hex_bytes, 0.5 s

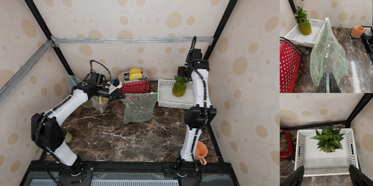R 303 573 631, 10 80 59, 99 -2 -16, 80. L -107 605 473, 89 44 8, 9 -1 -100, 6. Camera 878, -1 77 64, 100 1 0

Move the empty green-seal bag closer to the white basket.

8057FF7F880080080023268B5CB8957FD803809FFF
